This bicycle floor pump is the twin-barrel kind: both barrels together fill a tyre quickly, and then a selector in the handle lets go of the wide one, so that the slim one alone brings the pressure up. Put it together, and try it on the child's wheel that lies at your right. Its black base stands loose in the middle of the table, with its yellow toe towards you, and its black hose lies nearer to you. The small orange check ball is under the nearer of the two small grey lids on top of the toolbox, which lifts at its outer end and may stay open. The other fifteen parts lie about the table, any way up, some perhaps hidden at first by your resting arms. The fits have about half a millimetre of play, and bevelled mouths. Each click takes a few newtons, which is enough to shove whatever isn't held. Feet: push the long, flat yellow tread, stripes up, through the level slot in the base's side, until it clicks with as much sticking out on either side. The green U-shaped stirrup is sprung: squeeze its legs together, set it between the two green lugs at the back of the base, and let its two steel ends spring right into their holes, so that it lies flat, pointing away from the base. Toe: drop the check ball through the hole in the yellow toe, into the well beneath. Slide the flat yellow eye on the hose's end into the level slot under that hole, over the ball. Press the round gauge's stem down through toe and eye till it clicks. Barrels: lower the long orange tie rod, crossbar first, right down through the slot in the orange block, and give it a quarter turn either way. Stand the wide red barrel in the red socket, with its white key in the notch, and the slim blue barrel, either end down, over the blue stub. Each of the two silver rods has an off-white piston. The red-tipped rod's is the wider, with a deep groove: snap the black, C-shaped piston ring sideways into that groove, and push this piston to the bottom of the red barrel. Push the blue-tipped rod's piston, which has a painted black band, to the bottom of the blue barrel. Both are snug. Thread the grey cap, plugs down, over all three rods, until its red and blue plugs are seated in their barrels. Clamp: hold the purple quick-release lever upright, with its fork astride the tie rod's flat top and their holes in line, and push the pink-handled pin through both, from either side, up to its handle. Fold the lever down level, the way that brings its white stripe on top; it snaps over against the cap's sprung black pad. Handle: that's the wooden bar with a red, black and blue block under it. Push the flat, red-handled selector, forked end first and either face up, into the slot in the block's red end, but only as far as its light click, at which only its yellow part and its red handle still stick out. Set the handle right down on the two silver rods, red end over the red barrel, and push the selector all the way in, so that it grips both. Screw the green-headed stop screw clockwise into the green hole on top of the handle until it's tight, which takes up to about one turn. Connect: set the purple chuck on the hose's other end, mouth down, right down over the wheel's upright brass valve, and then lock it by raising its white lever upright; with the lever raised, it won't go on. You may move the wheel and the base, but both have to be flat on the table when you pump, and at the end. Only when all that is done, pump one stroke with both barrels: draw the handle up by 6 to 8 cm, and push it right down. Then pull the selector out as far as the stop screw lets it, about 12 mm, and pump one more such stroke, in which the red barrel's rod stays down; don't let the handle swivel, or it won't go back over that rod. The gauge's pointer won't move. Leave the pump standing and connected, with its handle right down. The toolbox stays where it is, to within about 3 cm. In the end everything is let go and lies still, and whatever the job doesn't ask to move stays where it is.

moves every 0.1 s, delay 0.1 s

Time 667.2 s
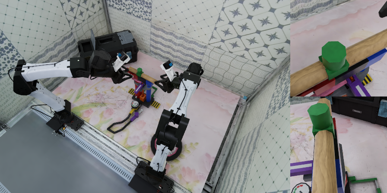C557 R520676391426544552562512578047 L478674397577554535543497410045

R507465478505500510516 L475529478499491502500
R501467480503502511509 L477530479499491501500
R498468483503504510500 L483534480499490501489
R498469485503505510500 L488535481500488501489
R497470486502507509500 L492533481500487500493
